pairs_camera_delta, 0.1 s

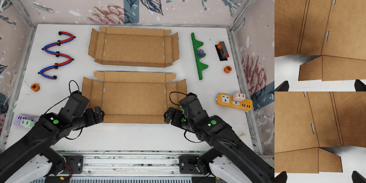R 162 115 799, -28 1 96, 90 35 26, 92. L -191 108 791, 25 1 97, 92 -31 -24, 92. Camera 847, 2 -38 -92

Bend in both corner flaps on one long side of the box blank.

R: position x=-7 y=-4 z=+22 rotation rx=+1.0 ry=-0.4 rz=+0.2 | L: position x=+7 y=-3 z=+23 rotation rx=+1.0 ry=-0.1 rz=-0.4
